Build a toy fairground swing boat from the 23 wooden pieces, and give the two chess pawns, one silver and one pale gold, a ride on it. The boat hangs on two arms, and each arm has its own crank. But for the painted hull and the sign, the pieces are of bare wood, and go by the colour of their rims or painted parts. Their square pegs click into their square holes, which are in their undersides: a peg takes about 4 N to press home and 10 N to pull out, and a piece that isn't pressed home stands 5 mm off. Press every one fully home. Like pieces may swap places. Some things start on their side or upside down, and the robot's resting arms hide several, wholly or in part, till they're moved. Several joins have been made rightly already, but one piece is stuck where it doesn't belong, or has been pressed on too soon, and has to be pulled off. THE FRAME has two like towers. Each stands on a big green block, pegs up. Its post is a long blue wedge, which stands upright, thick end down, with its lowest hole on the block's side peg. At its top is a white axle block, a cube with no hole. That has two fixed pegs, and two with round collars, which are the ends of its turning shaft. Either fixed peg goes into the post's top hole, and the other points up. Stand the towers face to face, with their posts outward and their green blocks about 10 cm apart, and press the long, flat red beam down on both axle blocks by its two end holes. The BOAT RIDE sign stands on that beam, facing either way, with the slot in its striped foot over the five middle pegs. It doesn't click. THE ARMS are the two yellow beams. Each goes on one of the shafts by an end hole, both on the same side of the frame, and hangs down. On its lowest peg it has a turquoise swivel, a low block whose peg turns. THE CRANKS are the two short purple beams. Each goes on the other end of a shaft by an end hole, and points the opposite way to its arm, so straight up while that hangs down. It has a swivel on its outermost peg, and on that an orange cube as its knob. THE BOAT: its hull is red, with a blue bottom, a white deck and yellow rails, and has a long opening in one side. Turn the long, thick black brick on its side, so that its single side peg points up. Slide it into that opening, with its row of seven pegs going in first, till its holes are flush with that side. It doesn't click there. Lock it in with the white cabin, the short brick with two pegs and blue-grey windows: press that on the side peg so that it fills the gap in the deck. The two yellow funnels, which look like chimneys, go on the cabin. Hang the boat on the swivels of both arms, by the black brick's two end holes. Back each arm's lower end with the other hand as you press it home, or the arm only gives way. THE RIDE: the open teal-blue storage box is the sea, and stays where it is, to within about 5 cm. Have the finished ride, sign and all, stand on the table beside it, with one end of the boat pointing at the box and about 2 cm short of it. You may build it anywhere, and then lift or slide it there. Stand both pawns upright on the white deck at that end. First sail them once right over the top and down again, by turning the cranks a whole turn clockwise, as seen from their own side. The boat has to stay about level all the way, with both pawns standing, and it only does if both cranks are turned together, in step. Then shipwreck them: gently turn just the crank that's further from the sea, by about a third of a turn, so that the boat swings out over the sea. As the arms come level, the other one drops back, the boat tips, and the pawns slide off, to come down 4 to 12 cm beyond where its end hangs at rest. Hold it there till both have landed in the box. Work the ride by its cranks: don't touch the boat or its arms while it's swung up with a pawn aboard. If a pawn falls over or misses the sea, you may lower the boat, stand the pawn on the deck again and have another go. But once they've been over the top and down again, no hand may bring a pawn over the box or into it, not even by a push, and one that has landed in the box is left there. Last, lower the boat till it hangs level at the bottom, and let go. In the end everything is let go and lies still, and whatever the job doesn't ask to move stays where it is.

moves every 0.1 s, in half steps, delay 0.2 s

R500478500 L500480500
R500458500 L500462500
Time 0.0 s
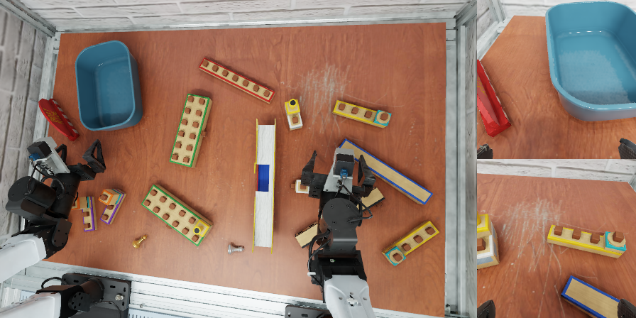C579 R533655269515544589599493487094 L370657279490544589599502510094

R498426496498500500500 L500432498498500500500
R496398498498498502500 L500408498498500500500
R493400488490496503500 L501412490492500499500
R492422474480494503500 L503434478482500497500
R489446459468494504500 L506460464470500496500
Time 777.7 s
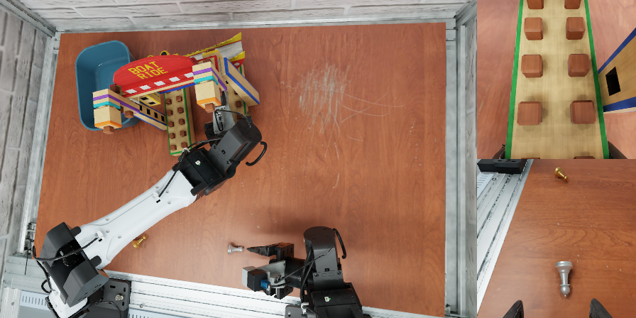C579 R482659208411545502503501600051 L473667296500570571599490510064

L501476520511508511490
L501486514509508511490
L501492510507508512490
L503498508505510512490
L502502506505510512490
L504504504503510512490
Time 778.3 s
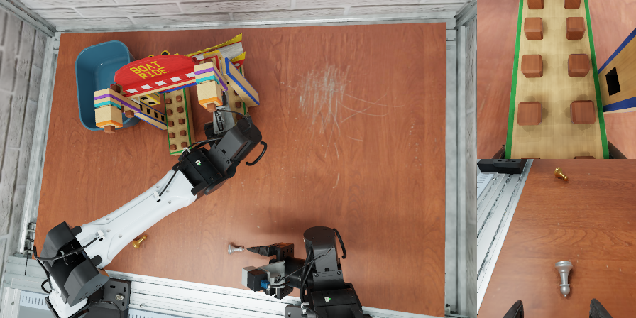C579 R482659208411545502503501600051 L473667296499571570599491510064

L504504502503510512490
L506506502503510510490
L506506502503510510490
L504504504503510508490
L504502506503510508490
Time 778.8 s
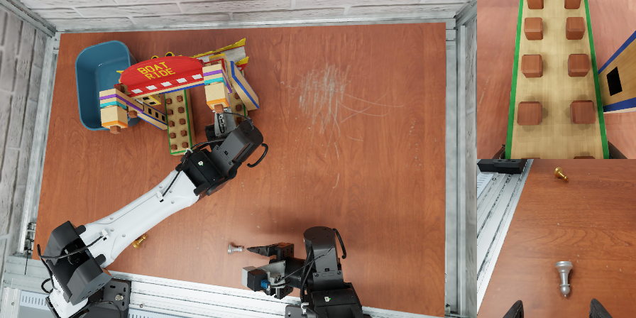C579 R482659208411545502503501600051 L473670294498572569599494509064

L503500508505510508490
L503498508505510508490
L503498508505510508490
L505498508505510508490
L503498508505510508490
L503498508505510508490
L505498508505510508490
L502500504502504504531
L500500500500500500531
L500500500500500500527
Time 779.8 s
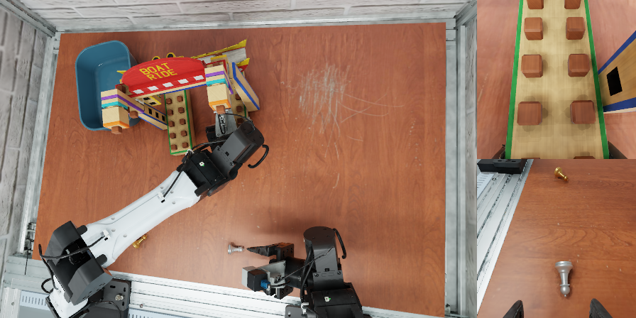C579 R482659208411545502503501600051 L473670294498573569599495509065

L494506494496502506500
L491510491495506510500
L493512488495508512500
L493512486495508514500
L493512486495508514500
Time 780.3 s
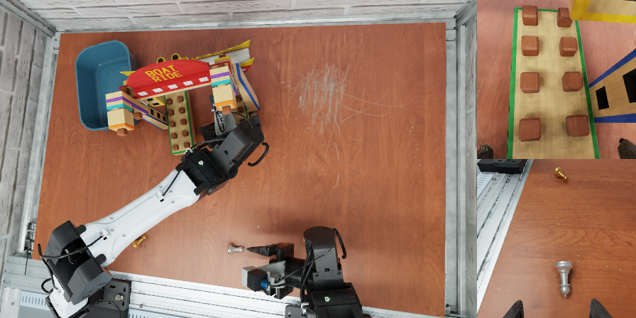C579 R482659208411545502503501600051 L474669296499571570599488513093

L493514486495508514500
L493514486495510514500
L491512487495510514500
L491514487495510514500
L491514485493510516500
L489516485493510516500
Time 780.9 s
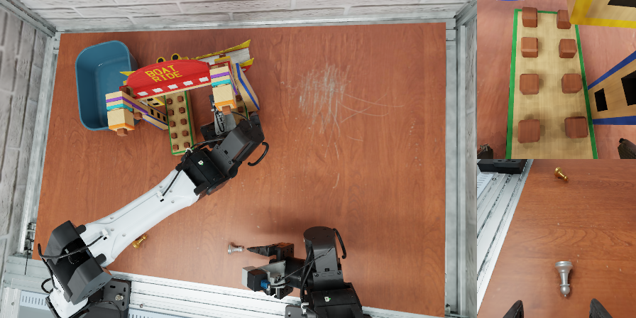C579 R482659208411545502503501600051 L474669296500571571598488513093

L489516485493510516500
L489516485493510516500
L489516485493510516500
L489516485493510516500
L489516485493508516500
L491514485495508514500
L493512488495506510500
L495510490497504508500
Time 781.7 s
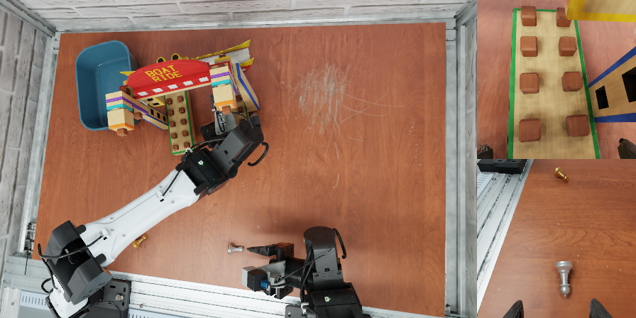C579 R482659208411545502503501600051 L473669296499571570599490511093

L495510490496502506500
L495508490496502506500
L497508492498502506500
L497508492
L497506492
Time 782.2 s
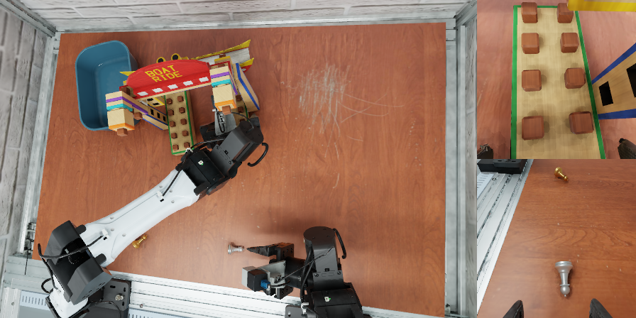C579 R482659208411545502503501600051 L473669295498572570599492510093

R492510505500496500500 L497500484
R485518511500494502500 L498490476
R481524515500492502500 L499476460
R477522520504492504500 L499458448498502504500
R477514520506492504500 L507448427496506504500
R479510519506494504500 L513450415492508505500
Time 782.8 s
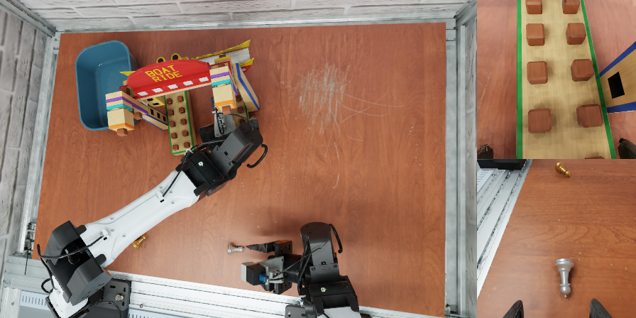C579 R481663209411546499501503600051 L472670293497573568599495510093

R483504517506496504500 L504468404487512509500
R487502513504496504500 L489490396479516513500
R489500509 L480504403477516514500
R490500505 L474506403475520516500
R492500503 L472502404473522514500
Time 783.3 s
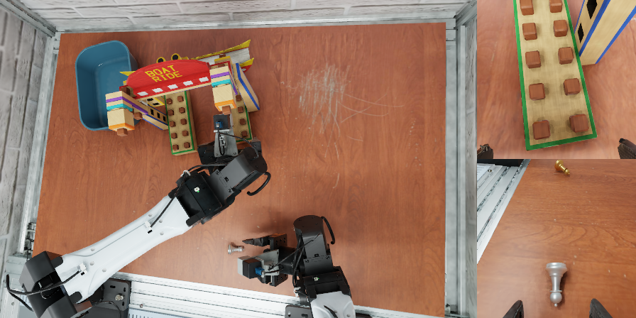C579 R479665211411545498498501600051 L474663280500576565600497504093

R492502501 L474500405475522514500
R492502499 L472498404473526514500
R492500499 L466500402471528516500
R494500498 L464502410473526516500
R494500496 L458502409471526518500
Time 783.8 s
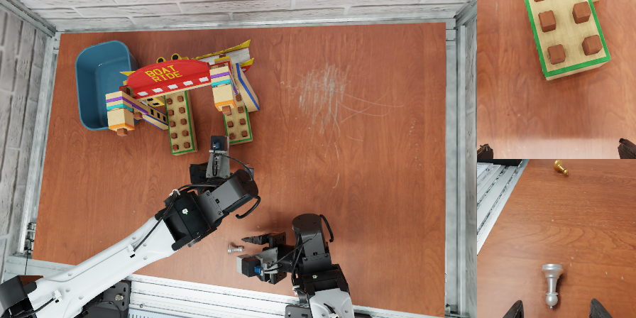C579 R478666212410544498498499600051 L469664263501586552600504491093

R494502496 L454504407469528518500
R494502496 L454504413471526518500
R496502496 L448504411469528518500
R496502496 L442504412469530518500
R496502496 L445504417471528518500
